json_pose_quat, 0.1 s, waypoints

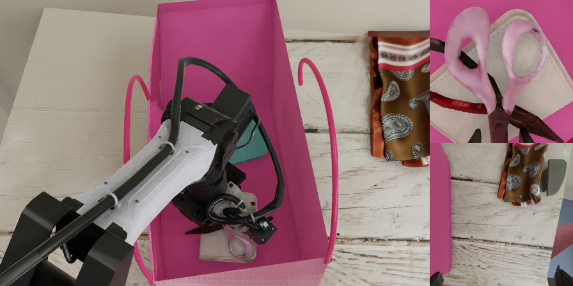R 281 -257 303, 47 4 -88, 10 -99 1, 92. L 288 41 44, -12 -10 -99, -77 64 3, 28. Camera 56 36 802, 42 1 -91, 2 -100 0
{"right": {"position": [0.281, -0.257, 0.303], "rotation": [0.008, -0.968, -0.051, -0.245], "gripper": 0.092}, "left": {"position": [0.288, 0.041, 0.044], "rotation": [0.079, 0.422, -0.903, 0.021], "gripper": 0.028}}

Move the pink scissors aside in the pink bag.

{"left": {"position": [0.286, 0.037, 0.040], "rotation": [0.089, 0.421, -0.902, 0.025], "gripper": 0.011}}
